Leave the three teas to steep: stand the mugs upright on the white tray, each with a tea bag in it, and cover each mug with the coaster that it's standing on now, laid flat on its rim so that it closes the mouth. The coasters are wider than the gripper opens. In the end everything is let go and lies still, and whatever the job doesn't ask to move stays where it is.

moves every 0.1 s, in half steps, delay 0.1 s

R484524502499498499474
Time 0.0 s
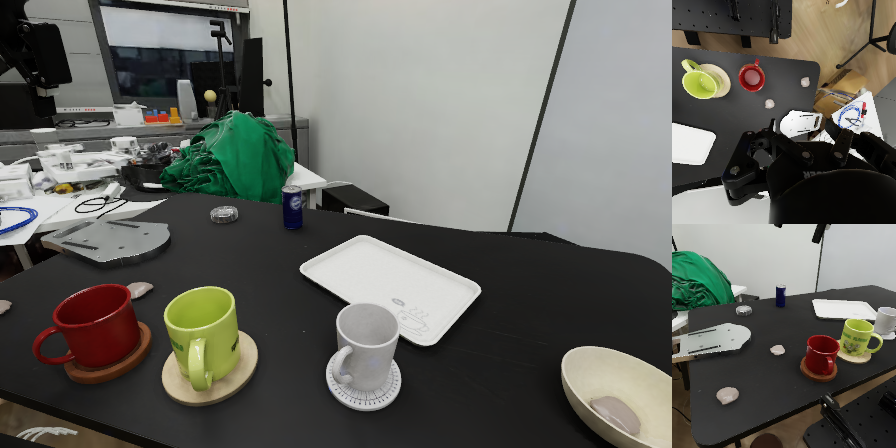C526 R402515353476596515406473520089e433411232

R468548502499496496474
R452570504496496493476
R439584505496496493486
R435590507496496493500
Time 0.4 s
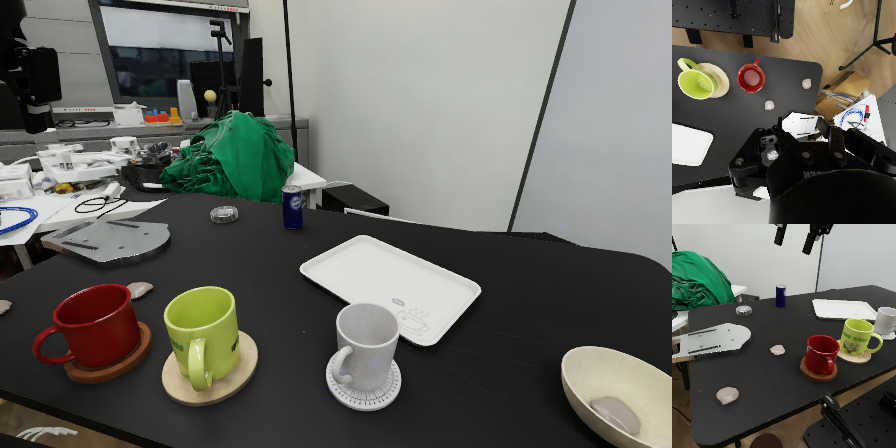C526 R399521353478597514405476518064e432410236

R448572508496498496500
R451570508496498496500
R448570511496498496500
R441574513496496493500
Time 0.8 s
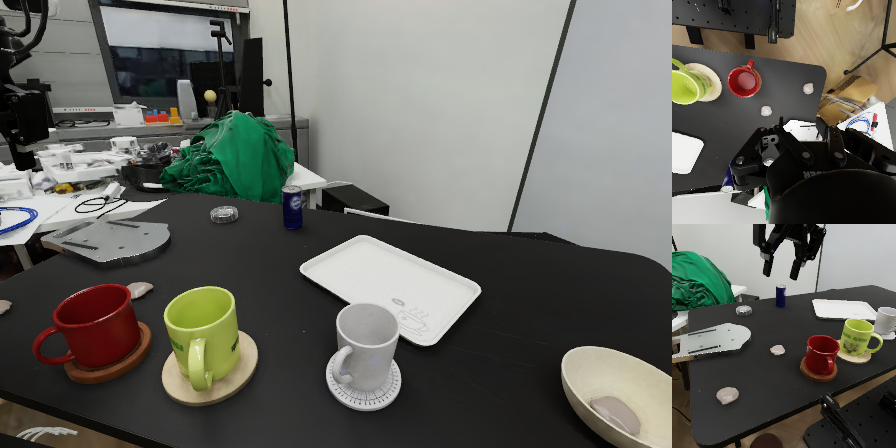C526 R392533353481597511404479516062e430409248

R446562512497498494500
R445564514497498494500
R444568515497496494500
R438576515496496493500
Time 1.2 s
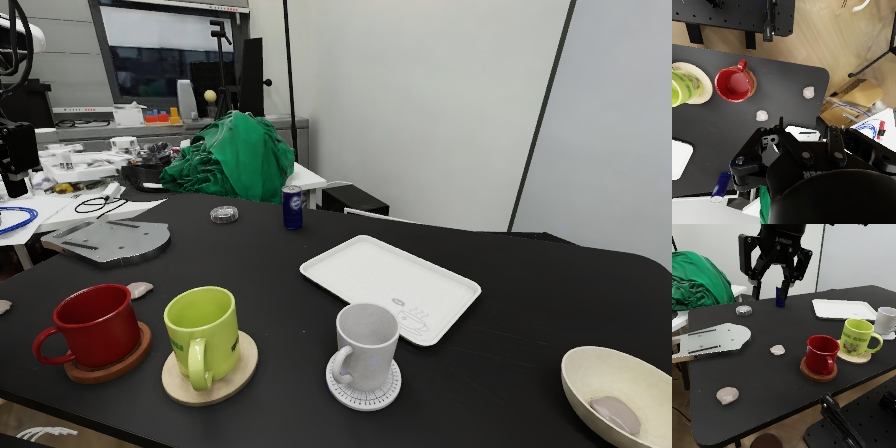C526 R386542353484598510403483514062e427409259

R447564515496498496500
R444568515496498496500
R445572517496498496500
R438578515494498494500
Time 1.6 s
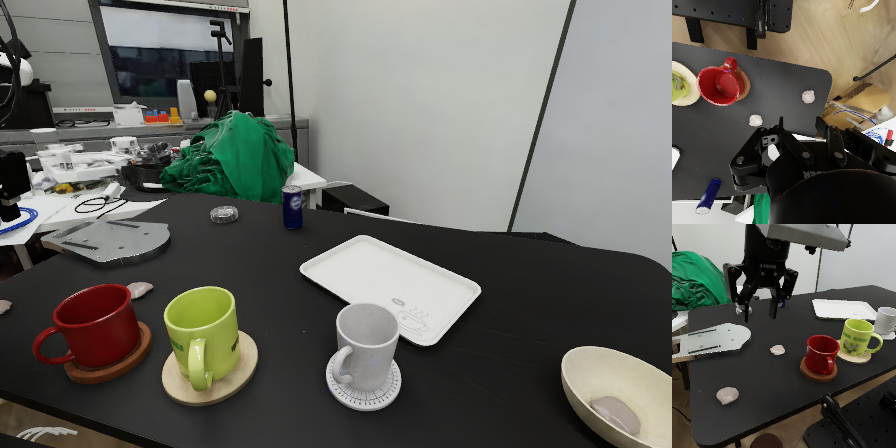C526 R379552354488599508402487512062e425411271

R445566514496498496500
R442570514496498496500
R447574515
R445582517497498494500
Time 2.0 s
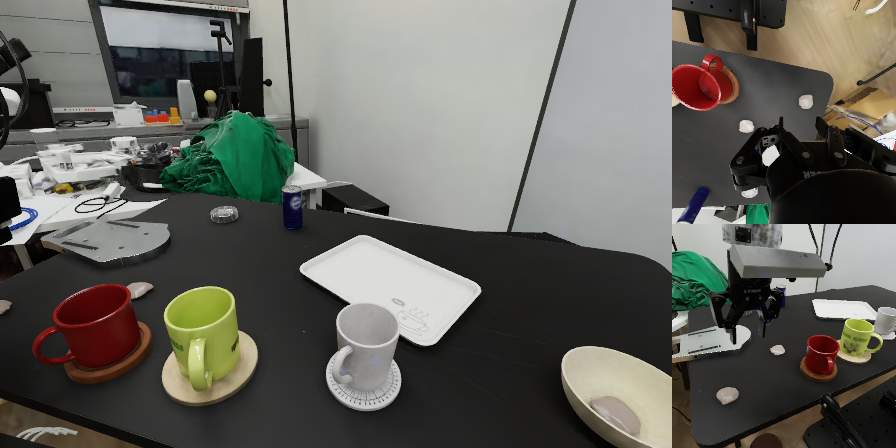C526 R371562354490599506401490510062e422415284

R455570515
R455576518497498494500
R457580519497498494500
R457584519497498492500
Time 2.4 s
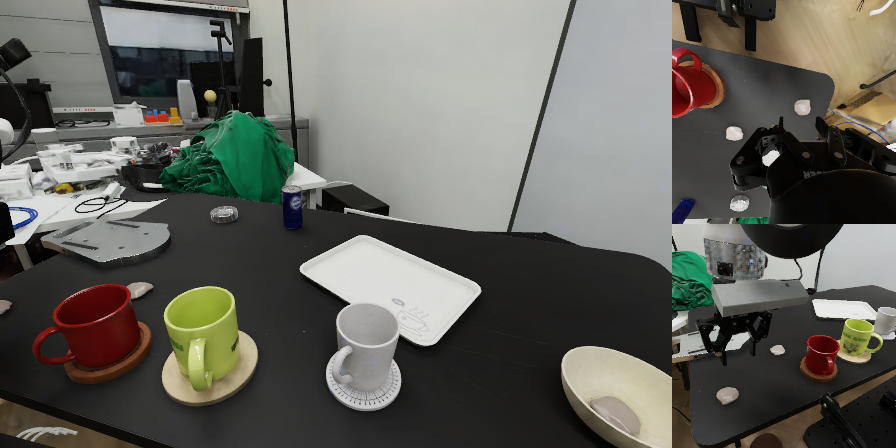C526 R365572355492600503401492508062e417421294

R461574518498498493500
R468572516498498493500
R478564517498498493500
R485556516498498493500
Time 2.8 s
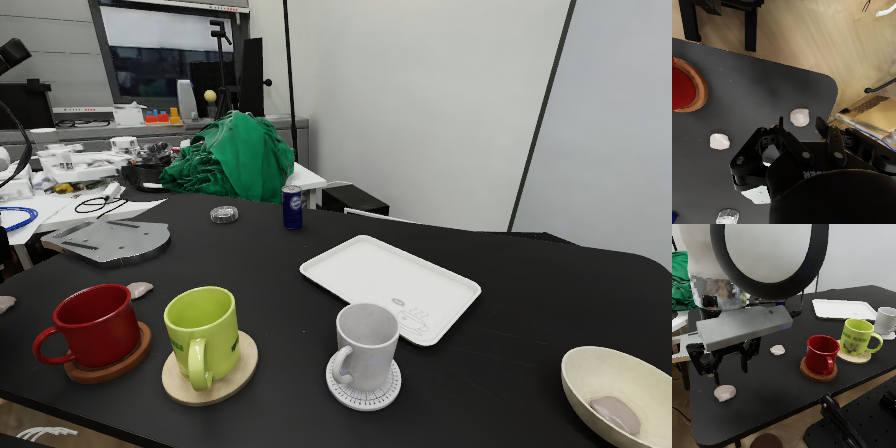C526 R359584355495600501400495506062e411429302

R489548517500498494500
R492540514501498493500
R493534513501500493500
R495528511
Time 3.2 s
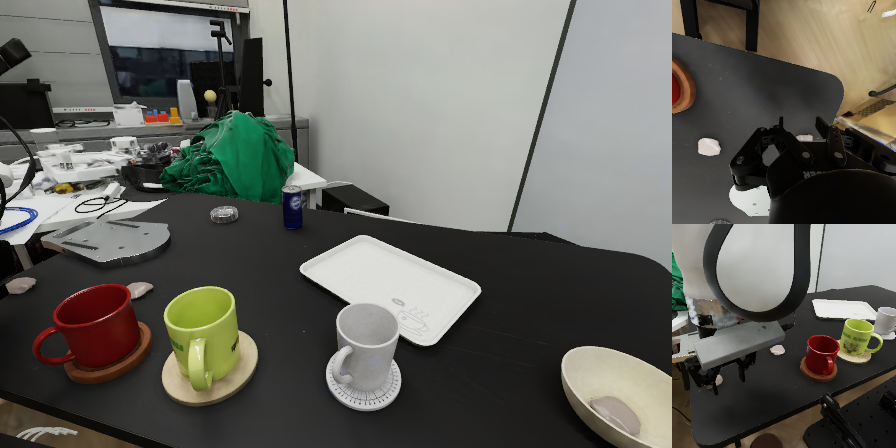C526 R358589356497600500400497505062e407433306

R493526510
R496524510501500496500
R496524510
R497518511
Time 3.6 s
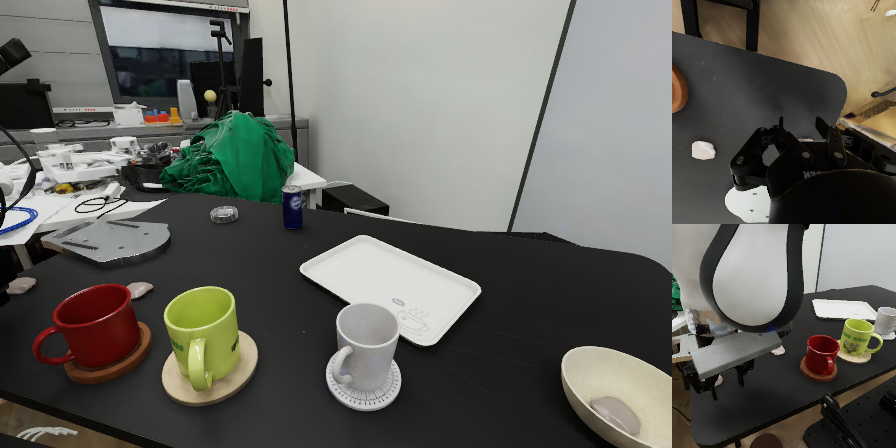C526 R357593356498600499400498505062e405435307

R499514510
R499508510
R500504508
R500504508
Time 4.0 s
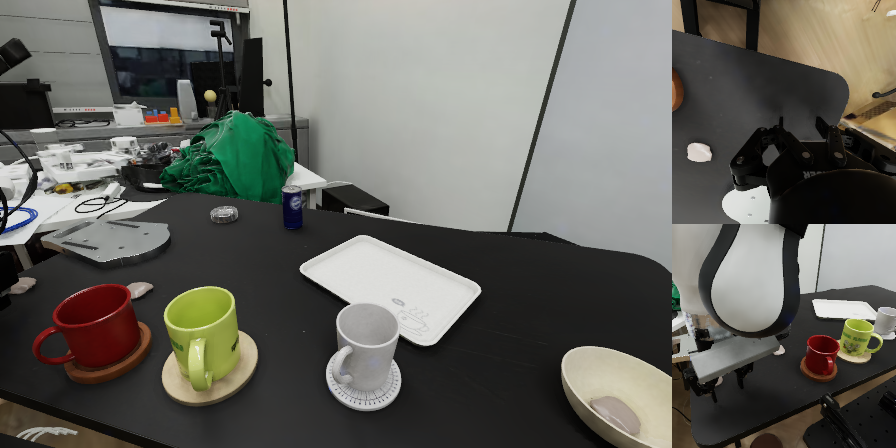C526 R357594356498600499400498505062e404437308

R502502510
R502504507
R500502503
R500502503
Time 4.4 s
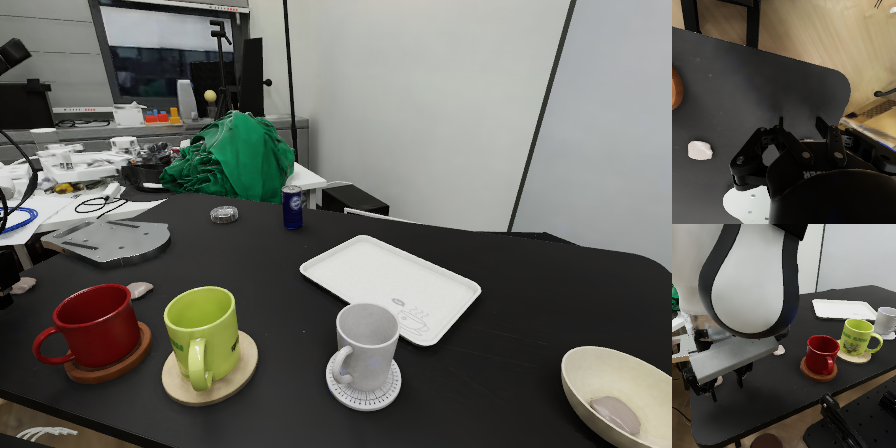C526 R357594357499600500400499505062e404437308

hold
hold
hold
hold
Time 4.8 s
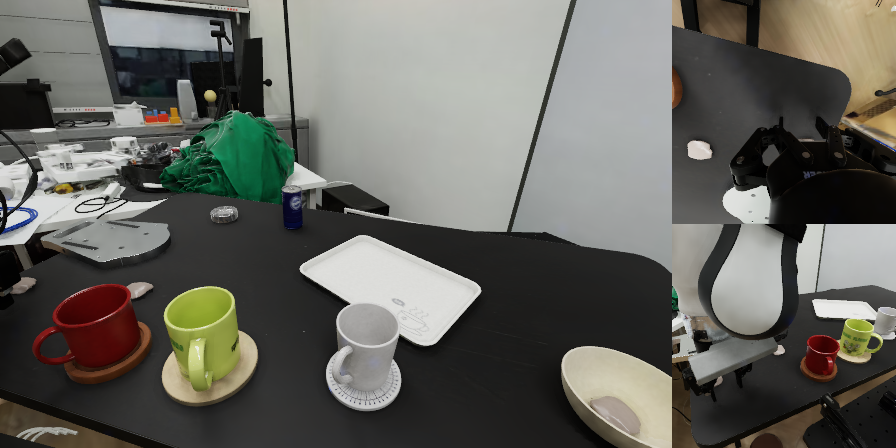C526 R357595357499600500400499505062e403437308

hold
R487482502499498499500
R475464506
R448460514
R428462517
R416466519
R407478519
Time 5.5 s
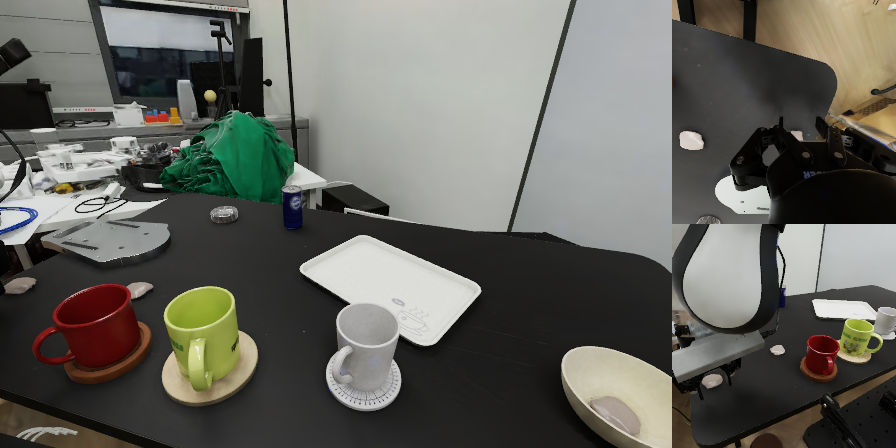C526 R350591361499600502400499503062e402438308

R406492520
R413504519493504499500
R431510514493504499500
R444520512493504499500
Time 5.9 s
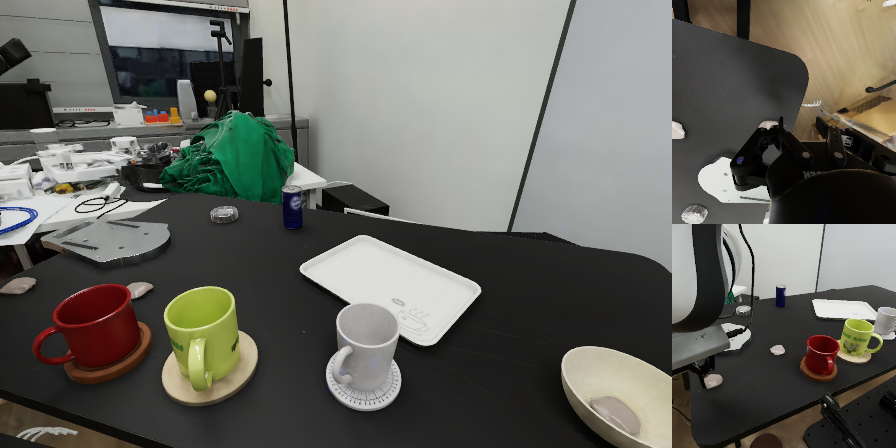C526 R337588365500600503400500503062e398440307

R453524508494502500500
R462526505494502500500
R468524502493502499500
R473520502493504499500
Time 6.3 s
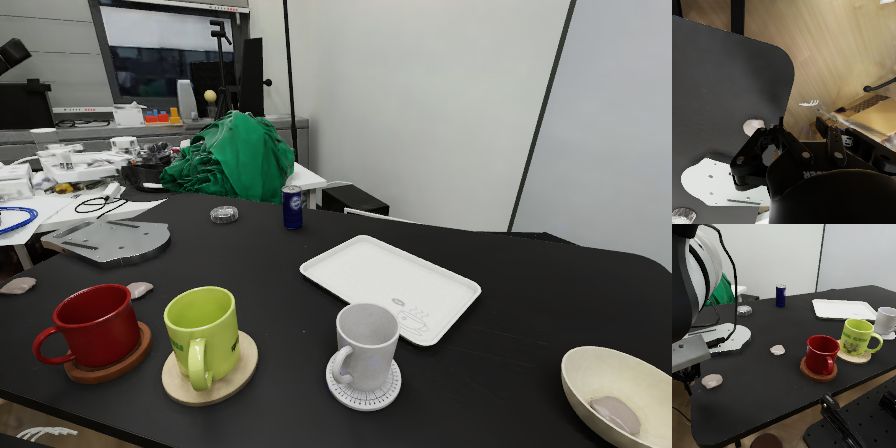C526 R330591367500600503400500503062e394445309

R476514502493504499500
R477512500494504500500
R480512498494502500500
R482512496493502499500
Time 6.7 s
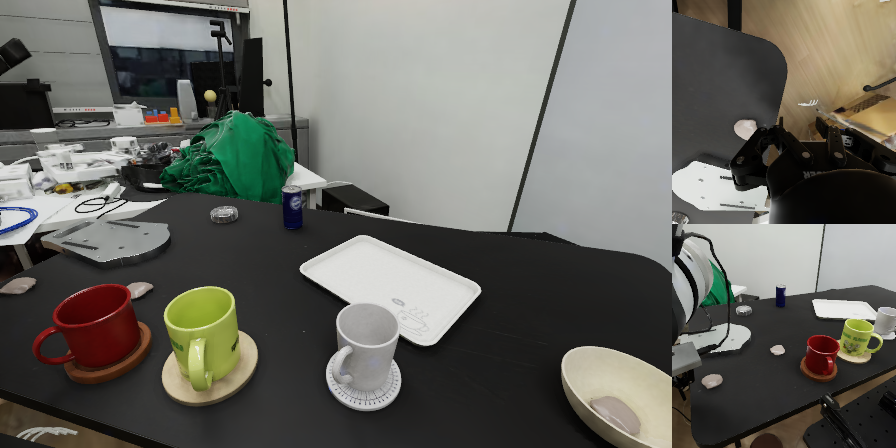C526 R327594368499600503400499503062e392449310

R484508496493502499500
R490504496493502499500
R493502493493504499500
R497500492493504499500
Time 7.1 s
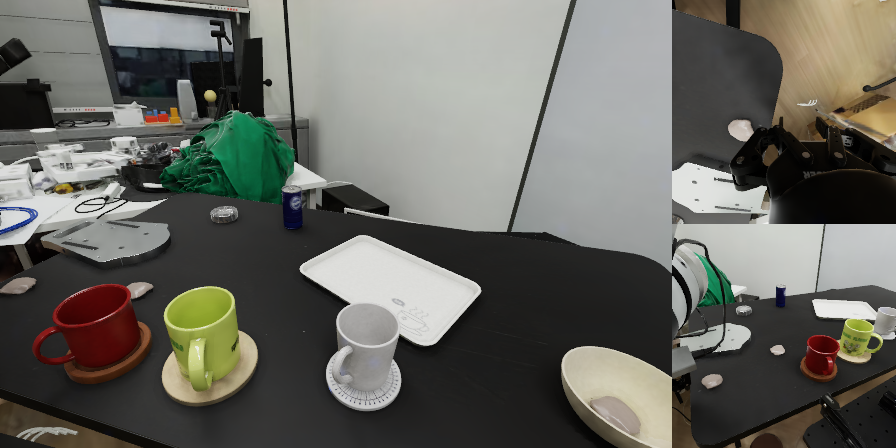C526 R326595369500600502400500503062e391450311

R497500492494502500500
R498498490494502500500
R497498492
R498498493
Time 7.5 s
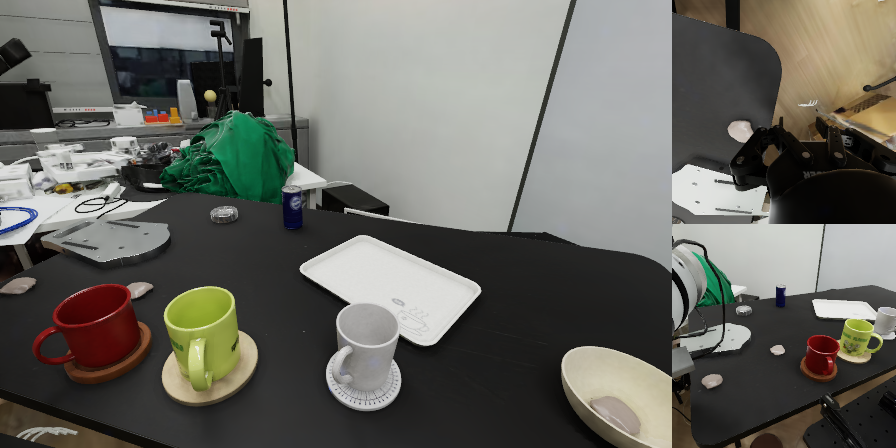C526 R326595369500600501400500505062e391451311

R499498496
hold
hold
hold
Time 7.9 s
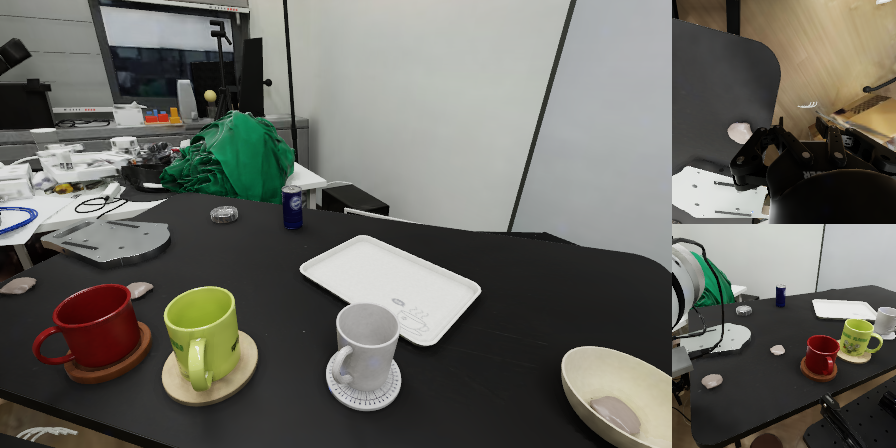C526 R325595368500600500400500505062e391451311

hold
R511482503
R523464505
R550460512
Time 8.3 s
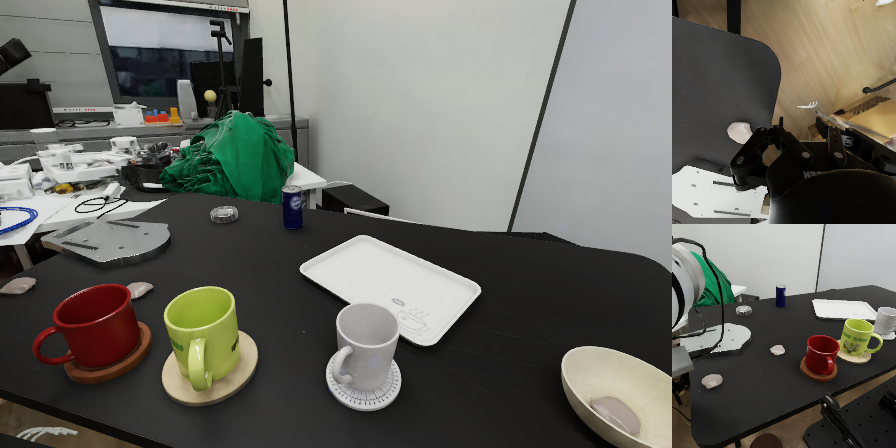C526 R326594368500600500400500504062e392450311

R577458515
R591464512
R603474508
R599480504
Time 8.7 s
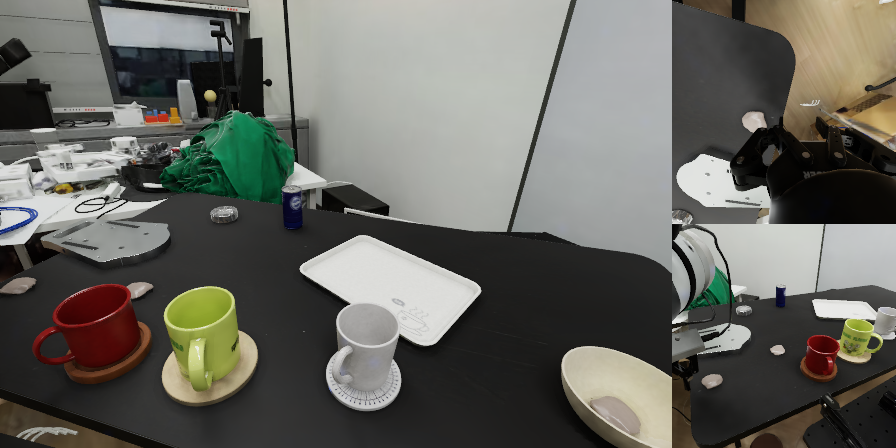C526 R334591372500600500400500504062e395447311

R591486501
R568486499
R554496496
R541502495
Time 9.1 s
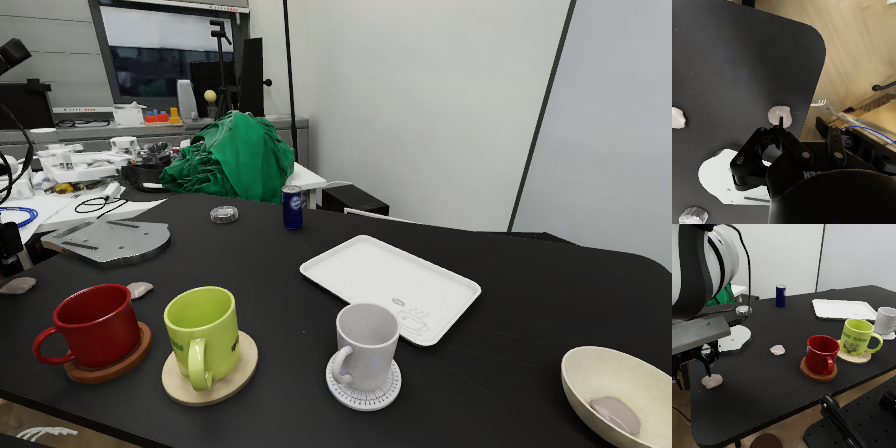C526 R346591374501600498400501504062e401444313

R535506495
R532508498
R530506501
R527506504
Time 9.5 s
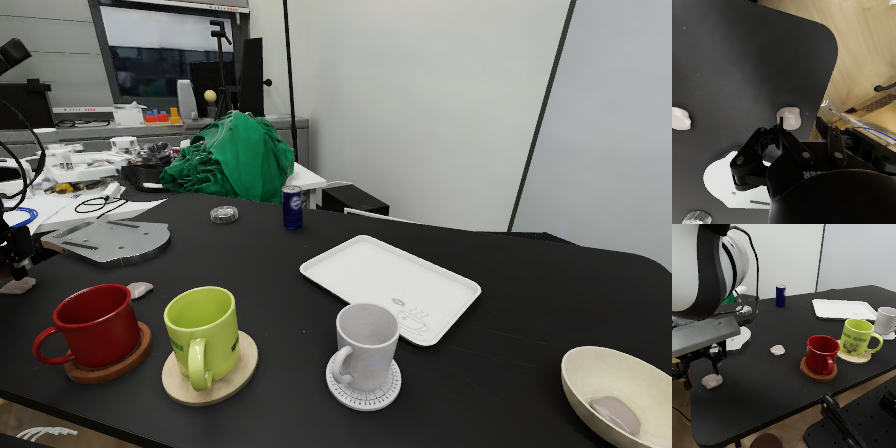C526 R350593374501600498400501504062e402444313

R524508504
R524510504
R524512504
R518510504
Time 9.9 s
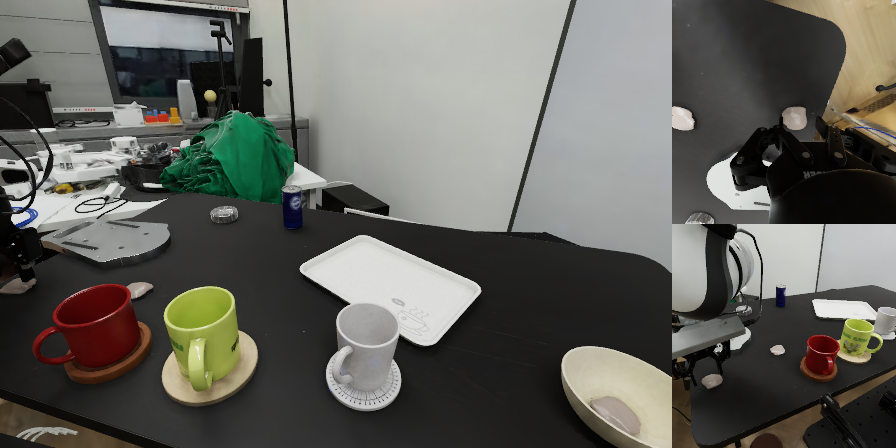C526 R352594374501600498400501504062e403444314

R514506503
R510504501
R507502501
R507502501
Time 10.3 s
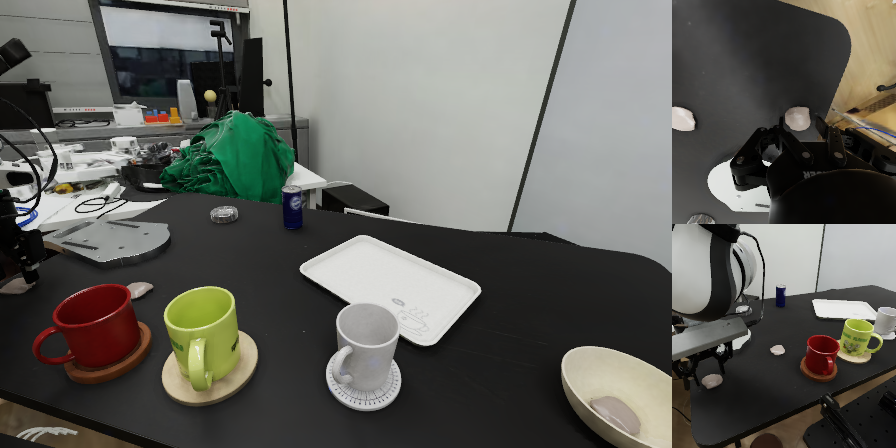C526 R354594374501600498400501504062e403444314

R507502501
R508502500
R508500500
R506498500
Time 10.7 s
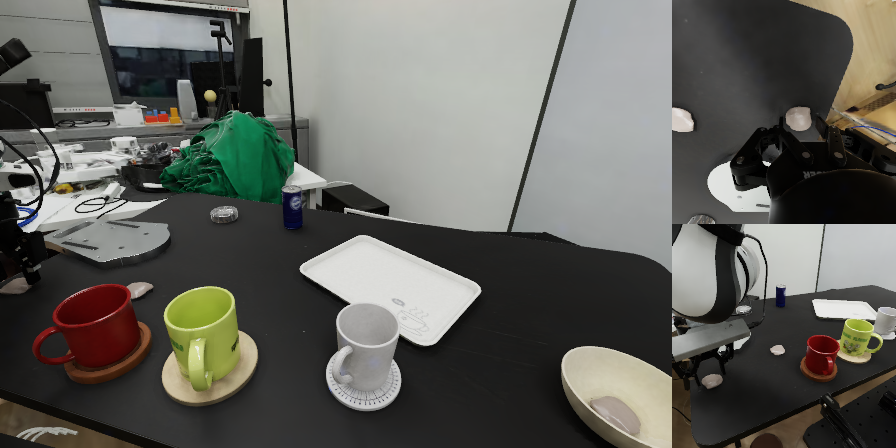C526 R354595375499600499400499504062e404444314

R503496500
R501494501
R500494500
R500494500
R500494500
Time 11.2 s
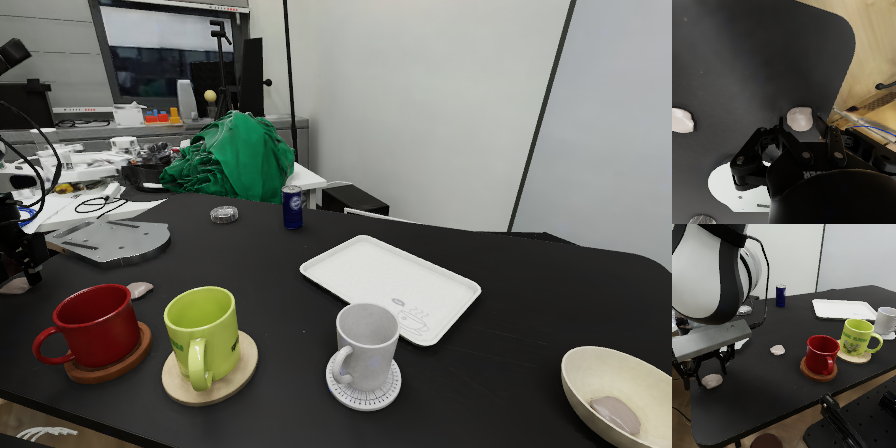C526 R354595375499600500400499504062e404444314

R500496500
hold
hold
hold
